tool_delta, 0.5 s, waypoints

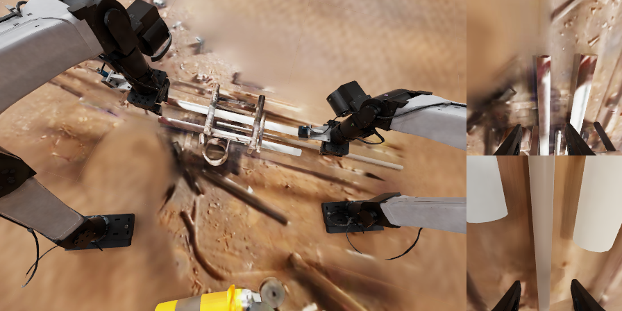R 335 526 168, 7 100 -2, 24 1 97, 54. L -199 430 256, -1 100 -2, 24 2 97, 46. Camera 554, 3 97 24, 100 -3 0

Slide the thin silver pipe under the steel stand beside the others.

R412494502500488500501 L500500500500500500500
